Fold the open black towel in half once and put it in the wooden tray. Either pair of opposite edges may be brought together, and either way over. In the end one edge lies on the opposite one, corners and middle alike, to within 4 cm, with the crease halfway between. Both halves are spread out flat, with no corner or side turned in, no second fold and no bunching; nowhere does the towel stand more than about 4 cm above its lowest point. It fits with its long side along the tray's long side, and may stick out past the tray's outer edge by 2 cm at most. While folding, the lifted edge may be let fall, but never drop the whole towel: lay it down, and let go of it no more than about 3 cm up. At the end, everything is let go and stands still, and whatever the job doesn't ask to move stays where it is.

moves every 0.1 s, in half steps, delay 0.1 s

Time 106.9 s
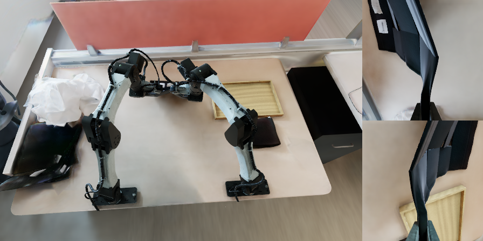C562 R519694387503594533510467594009 L453695393502595531492531405009

R508558596510496497492 L509558590510506502492
R501542582513496501492 L505538578513504501492
R501548582514496502492 L505540578515504500492
R503554583514498503492 L506544580517504501492
R506572591513498501492 L508556592518504499492
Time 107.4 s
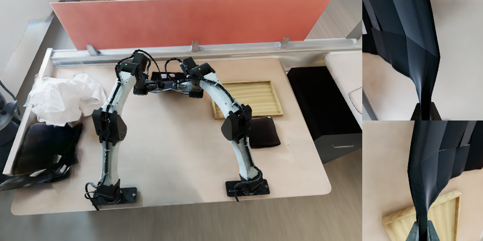C562 R521702398504593535509464593009 L454706403502595531492531405009

R506572576507498499492 L507550578515504500492
R506580570507498499492 L505560571515504500492
R504578569510498502492 L504562569515504500492
R505580571512498503492 L507568572515504500492
R507576563508498501492 L505572562511504500492
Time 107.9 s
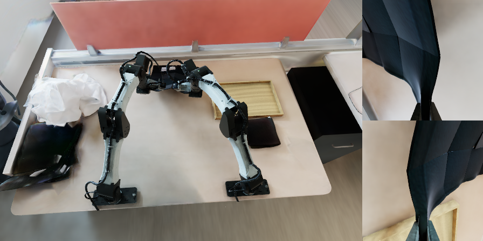C562 R521713406504592538508462592009 L455715412502594535492535407009

R507580557 L503572555510504502492
R507574546 L503552551513504501492
R507568542 L502540548514504502492
R510564539 L500546541510504502492
R512556535 L499550534507504503492
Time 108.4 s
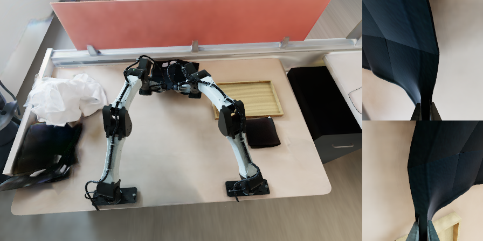C562 R521722412503592540508460591009 L456724417503593537492537407009

R512554529 L497552529506504502492
R514554525 L498546527506504502492
R512554524 L496544526506502502492
R514554525 L495544528506502502492
R514552525 L494544526
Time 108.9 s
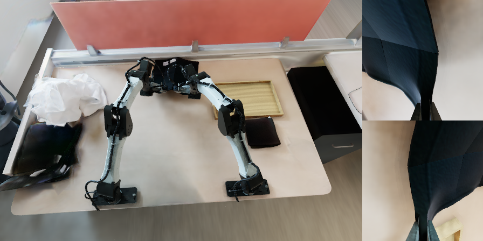C562 R521726414503591541508459591009 L456728419504593537492538408009

R514552523 L495546524
R515552521 L493544523
R516546519 L494538521
R516542519 L494534521
R516538519 L492532520505502504492
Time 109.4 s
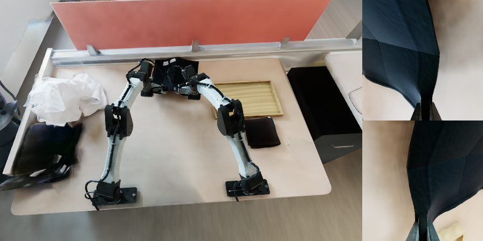C562 R521729414503591541508459591009 L457731419504593537492538408009

R514538519 L492532520505502504492
R514538519 L492532520505502504492
R514538519 L492526519
R514534514 L492514519
R508518512 L491500516506500502492
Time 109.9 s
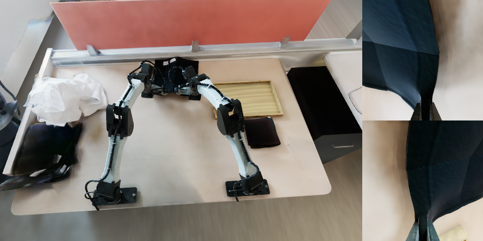C562 R522732415504592540507460591009 L457736420504593536490537407009

R500500511 L494490515506500500492
R497492507 L495486513506500500492
R495494502 L499488502
R496494498 L506492496
R497496497 L506492496
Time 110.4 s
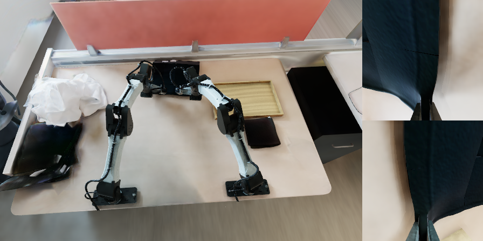C562 R523734417504591541508459591009 L455736422504592539491540409009

R497496497 L504492495
R497496497 L503496493
R497496497 L502502490
R497496497 L500502489
R497496497 L499502491
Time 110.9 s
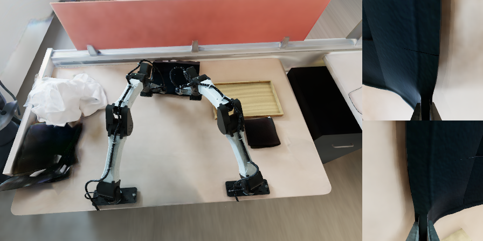C562 R523734417504591541508459591009 L455735423504591540491540409009

R499496497 L499502493
R499496497 L500500496
R499496497 L500500496
R499496497
R501496498
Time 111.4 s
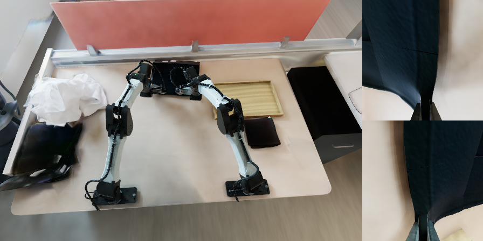C562 R523734417504591541508459591009 L455735422503592539490539409009

hold
hold
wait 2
R500496500500500500516 L500498500500498500516
R500496500500500500516 L502498501500500500516
R500496500502500501513 L502498501500500500513
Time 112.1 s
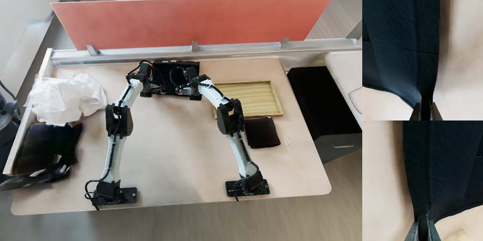C562 R523734417504591540508460591017 L455735422503592538490539408016

hold
hold
hold
R500476500501508503500 L502478501
R500454500500514504500 L500456500
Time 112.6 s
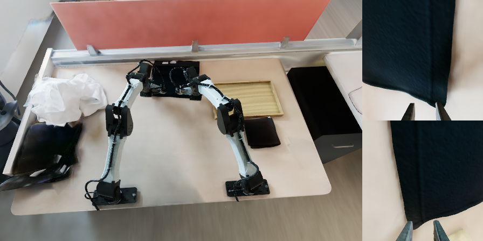C562 R523734417504591540508460591023 L455734422503592539490539408023

R502452501499526508500 L493436486500488496505
R503462499497536512500 L484440465497476490500
R508498490493534508500 L478456452492472488500
R513530479484536507500 L472426447500466485500
R514546476482540506500 L467396454509462482500
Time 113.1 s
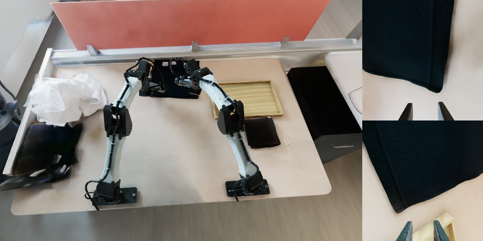C562 R522721419502590544524456587023 L454729418502594535499535406027

R511546479484538507500 L468394461514464482500
R510538480486540507506 L465394470519462480508
R507530483490540509506 L457406467517458479508
R506530485491536507500 L455426467514460482500
R508534481490538509500 L456424465515460480500
